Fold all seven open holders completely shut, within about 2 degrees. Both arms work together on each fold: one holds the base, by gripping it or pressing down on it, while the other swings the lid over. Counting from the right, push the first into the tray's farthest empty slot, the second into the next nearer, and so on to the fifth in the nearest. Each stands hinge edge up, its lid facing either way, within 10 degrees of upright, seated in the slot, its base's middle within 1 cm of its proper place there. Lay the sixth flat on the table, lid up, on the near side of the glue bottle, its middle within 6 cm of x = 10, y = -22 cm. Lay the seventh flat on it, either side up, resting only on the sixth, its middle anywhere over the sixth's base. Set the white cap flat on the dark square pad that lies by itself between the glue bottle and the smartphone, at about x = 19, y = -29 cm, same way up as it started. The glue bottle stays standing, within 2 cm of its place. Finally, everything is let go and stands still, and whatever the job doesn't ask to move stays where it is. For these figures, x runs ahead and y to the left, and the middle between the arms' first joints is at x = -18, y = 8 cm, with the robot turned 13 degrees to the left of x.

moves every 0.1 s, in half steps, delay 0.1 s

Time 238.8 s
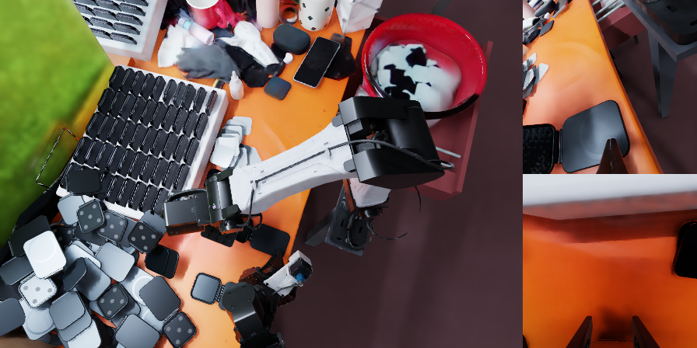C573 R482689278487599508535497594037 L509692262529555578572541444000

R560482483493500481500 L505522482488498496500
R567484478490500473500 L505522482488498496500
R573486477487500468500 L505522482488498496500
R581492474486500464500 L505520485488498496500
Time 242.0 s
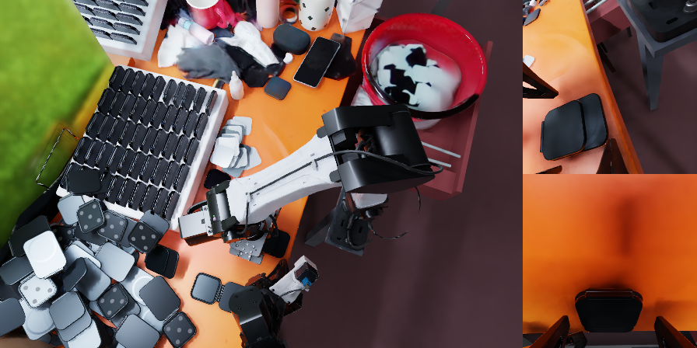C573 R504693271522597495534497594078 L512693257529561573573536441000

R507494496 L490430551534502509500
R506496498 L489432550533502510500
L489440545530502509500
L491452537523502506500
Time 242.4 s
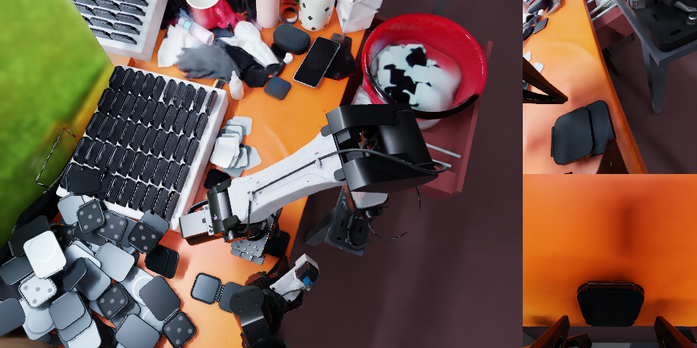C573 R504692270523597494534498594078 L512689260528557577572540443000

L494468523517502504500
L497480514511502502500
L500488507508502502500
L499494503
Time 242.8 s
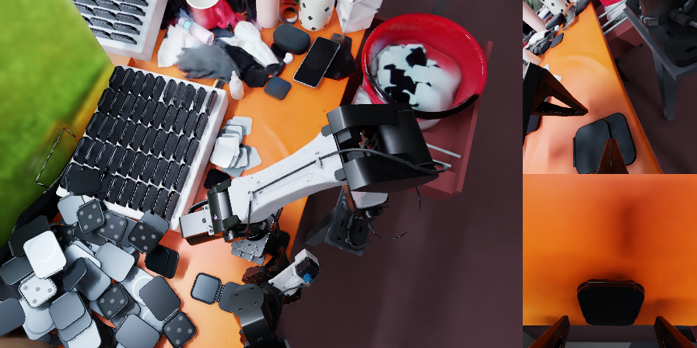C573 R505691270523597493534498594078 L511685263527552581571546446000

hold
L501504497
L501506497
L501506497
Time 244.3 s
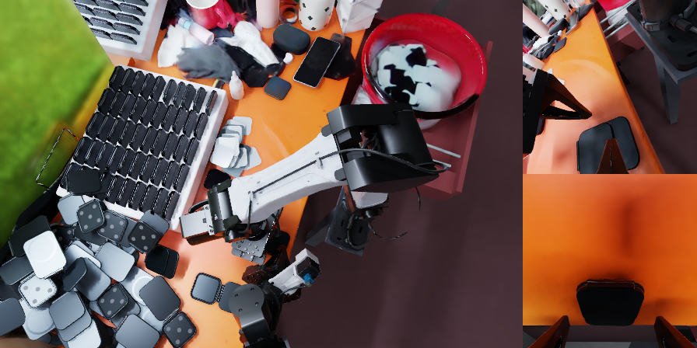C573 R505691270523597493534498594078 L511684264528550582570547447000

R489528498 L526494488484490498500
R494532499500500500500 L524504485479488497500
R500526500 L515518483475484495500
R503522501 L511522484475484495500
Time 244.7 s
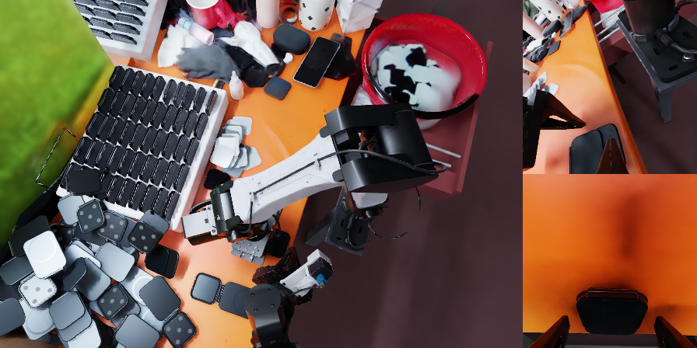C573 R504694270521598493534499594078 L517682262529554579570544444000

R503518501501500494500 L505514490482484498500
R503514501 L502506496486486500500
R500512500 L498500501490488499500
R500510500 L496494505493488500500
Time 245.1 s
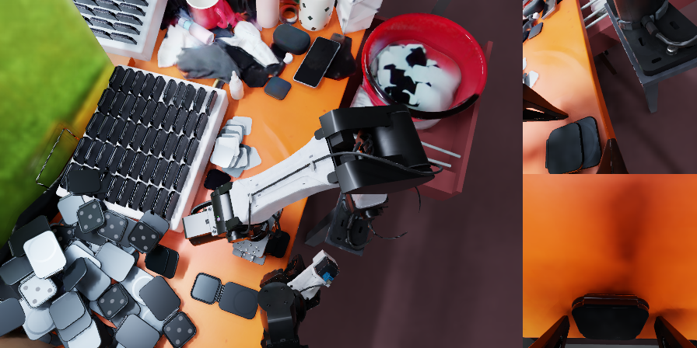C573 R505695270522597493534499594078 L520686259527562573573537442000

R500510500501500497488 L494490509498490501500
R500510500501500497488 L495488510501492502500
R497510499501500497479 L493486512503494501500
R497508499502500499485 L493486512503494501500
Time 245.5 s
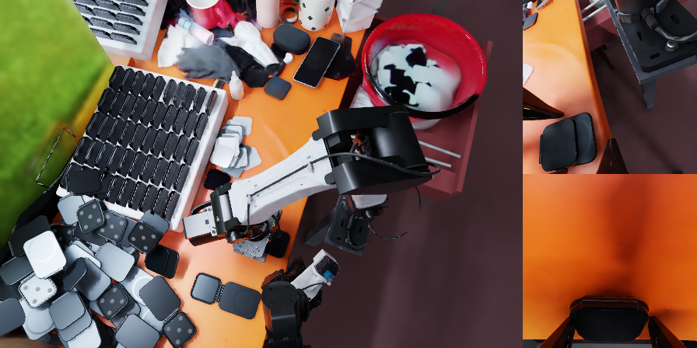C573 R505695270523597494534498594064 L520687258525565572574535443000

R496506498500500500488 L494484513
R499504498500500500490 L494484513506496501500
R499494498500500500491 L496484512
R499482498500500500491 L497490507
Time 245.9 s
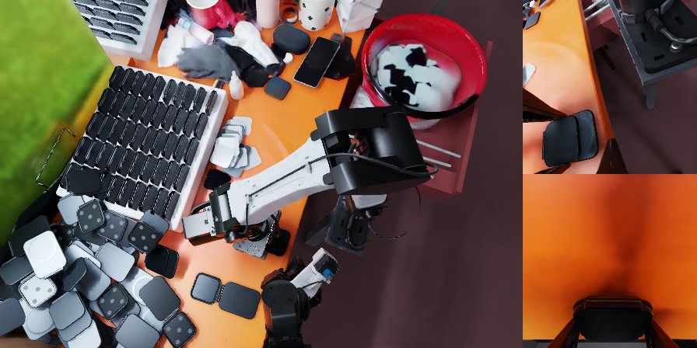C573 R505696271524597494534498594058 L519686259524565572575535444000

R505462508501502497490 L499492506
R510442520 L499494506
R523428554500508500490 L500496504
R534422585499512503490
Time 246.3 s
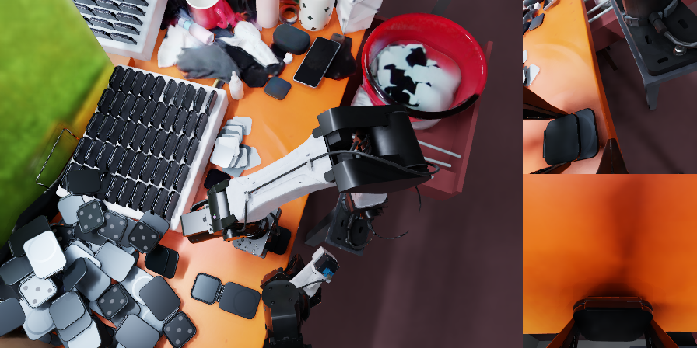C573 R505693272525597493536497593058 L519686259523564573575536445000

R545434618501522502490
R558454634502526496490
R565478641503524493490
R562490641502522496490
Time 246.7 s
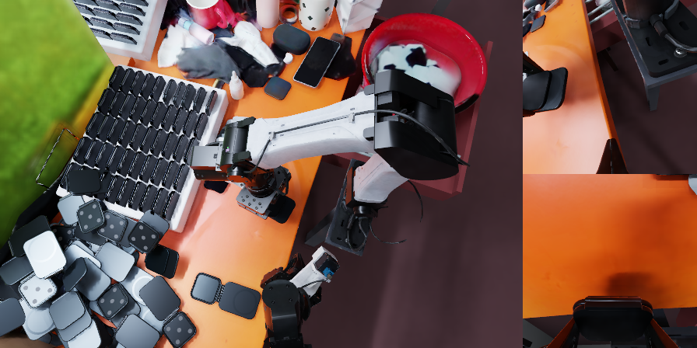C573 R508685291519597488553500585058 L519685260523564574575536445000

R557496640503524498490
R553498642502530499490
R544498631501530497490
R534496626501530497490
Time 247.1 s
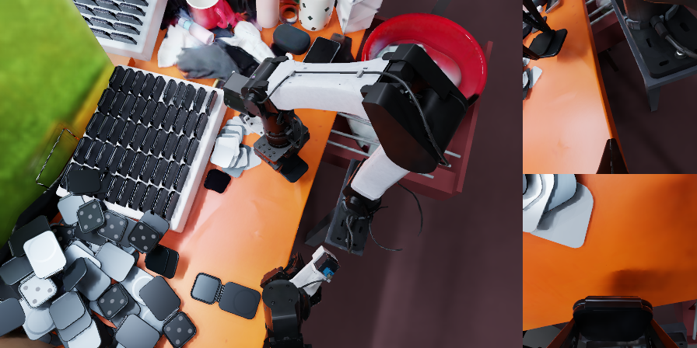C573 R517686315517597483572500569058 L519685260523563574575537445000

R523494602502524499490
R520492582502520499490
R515492557502512499490
R513490542502508499490
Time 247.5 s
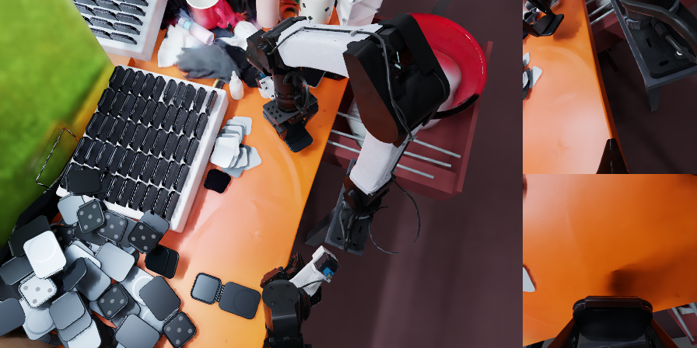C573 R521687332514597480584500555058 L519685260523563574575537445000

R510488522
R507488510
R505486504
R504486502
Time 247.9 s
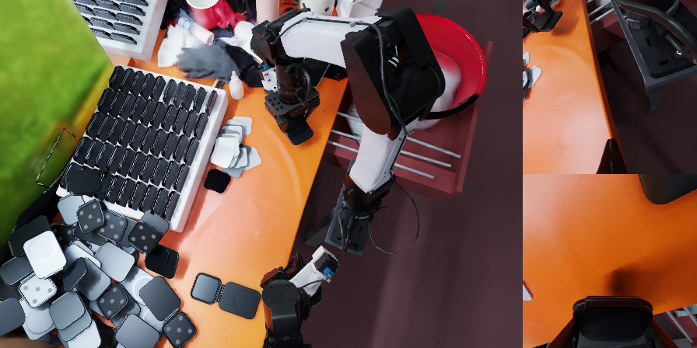C573 R521687335513597479585500552058 L519685260523564574575536445000

R504486502
R504486502
R503488501
R504492500
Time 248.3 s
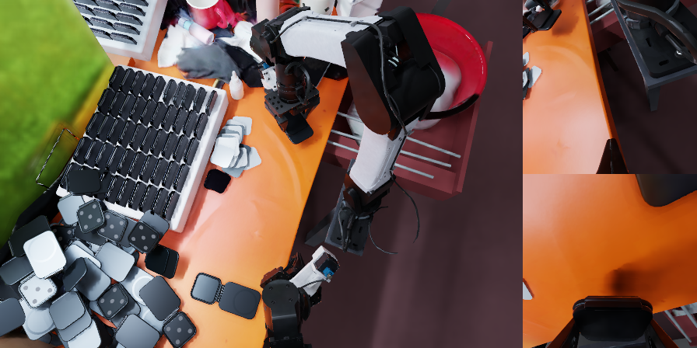C573 R521686336513597480585500553058 L519685260523564574575536445000

R503494498
R502496499
hold
hold
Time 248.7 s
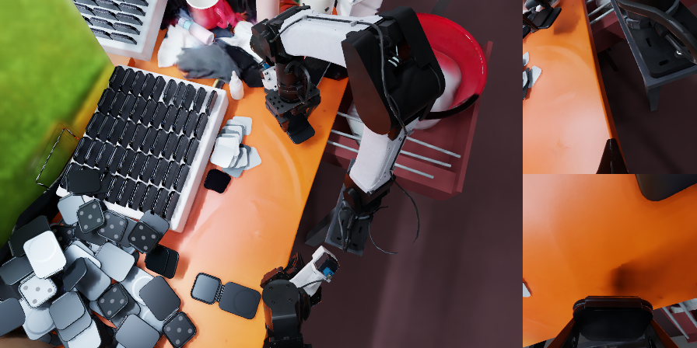C573 R522686335514597479585499553058 L519685260523564574575536445000

hold
hold
R498498501
hold
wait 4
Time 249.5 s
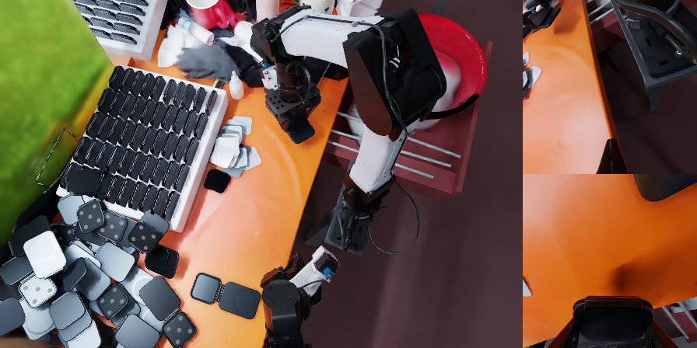C573 R522686335514597480585499553058 L519685260523564574575536445000

hold
R498510501
R498522501
R498532501
R502544499
R502546496
R502548496
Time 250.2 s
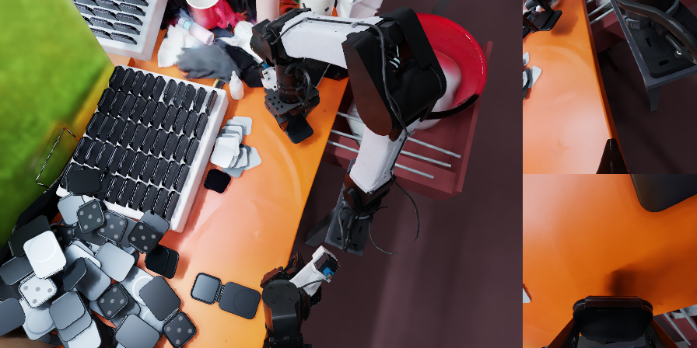C573 R521688336513598482585499553058 L519685260523564574575536445000

R503544493
R503540493
R505534492
R506530494
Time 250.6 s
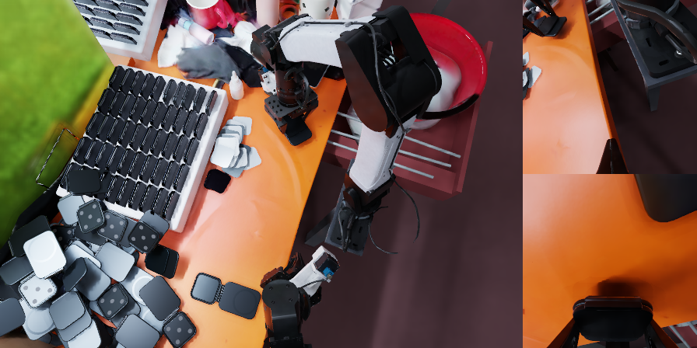C573 R521691337512598482585499553058 L519685260523564574575536445000

R506526491
R506524491495502496490
R507522488495502496515
R507522488495502496515
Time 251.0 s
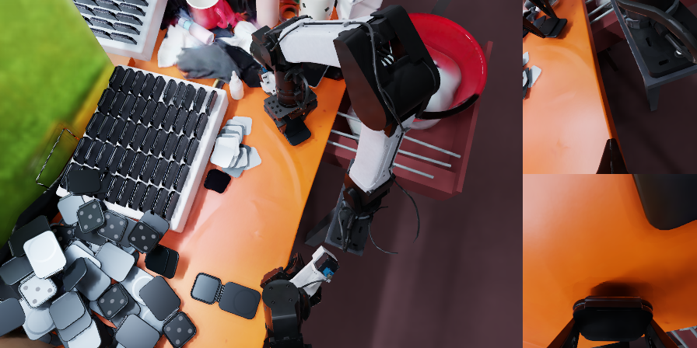C573 R521692337512598483585499553059 L519685260523564574575536445000

R507518488494502494511
R506512491495502496500
R506484491495502496500
R506456491
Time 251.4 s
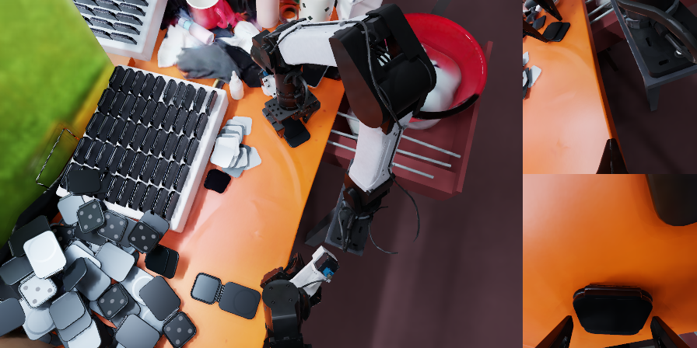C573 R521694336513597481585499553071 L519685260523564574575536445000

R498416482497500499500
R487382480502498503500
R456390443509494511500
R431418397511490514500
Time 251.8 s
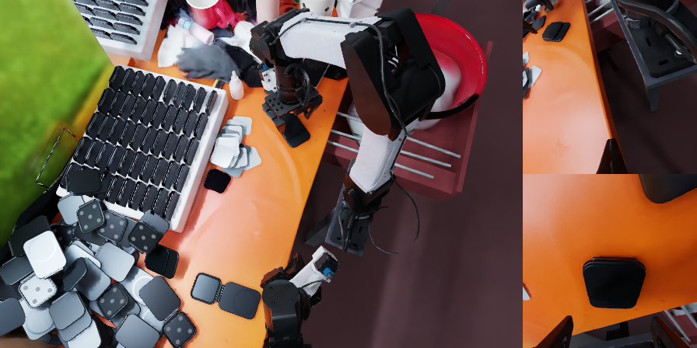C573 R520685335513597482584499554071 L519685260523564574575536445000

R419454360510486515500
R418478351508486516500
R419488357510488515500
R413490366512488518500
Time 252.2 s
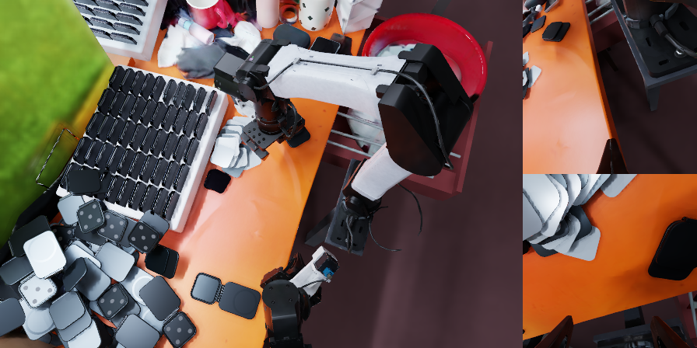C573 R508677314510599491574499568071 L519685260523564574575536445000

R412490367512486523500
R412488367512486523500
R410486365512484523500
R407484367512484523500
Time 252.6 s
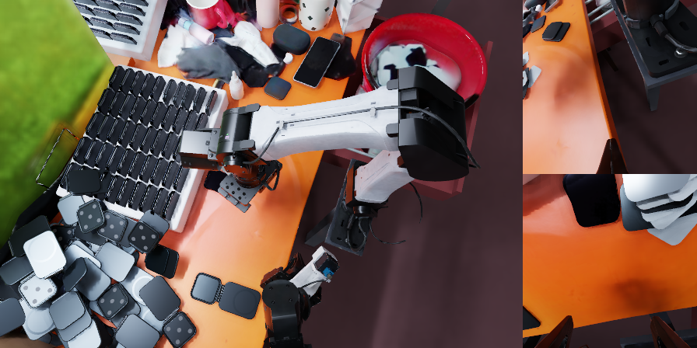C573 R497677290504600497560500580071 L519685260523564574575536445000

R402486370514482522500
R403488372516482521500
R403488368514478522500
R400490364511476524500
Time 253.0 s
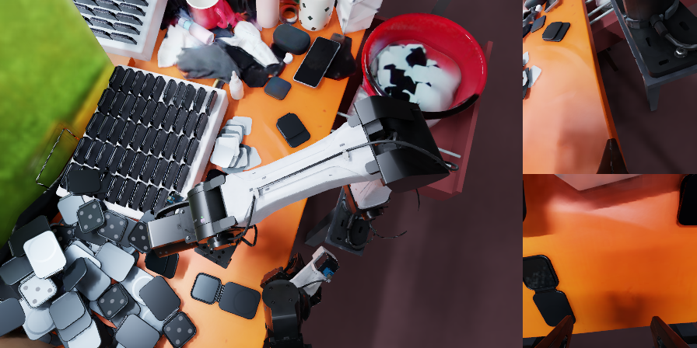C573 R484677266498600504545498589071 L519685260523564574575536445000

R412516383504480517506
R423540402498484511506
R451560446496492500500
R470564476494498494500
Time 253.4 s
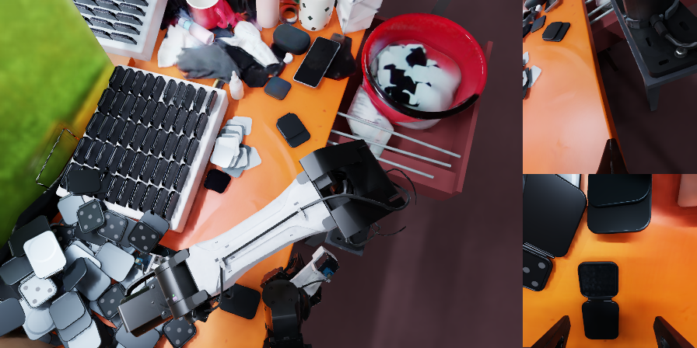C573 R473682247493600506533497595077 L519685260523564574575536445000

R486546493494500494500
R490534499497502495500
R493520500
R494512499
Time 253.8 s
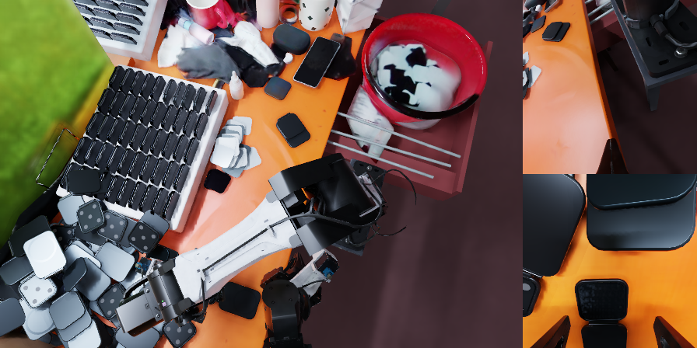C573 R472690247498600505533496594077 L519685260523564574575536445000

R495504496
R493502497
R493502497
R493502497
R495502496
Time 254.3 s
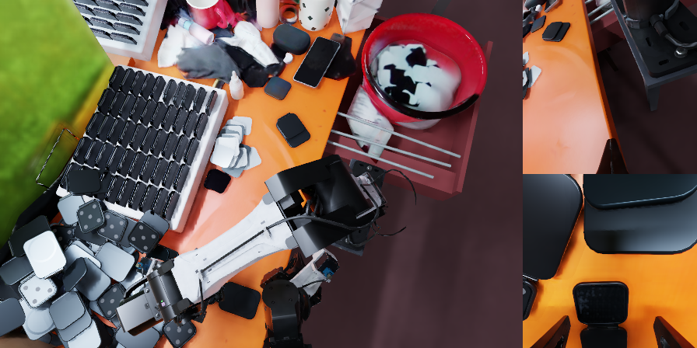C573 R472691247498600505533496594077 L519685260523564574575536445000

R496502498
hold
hold
hold
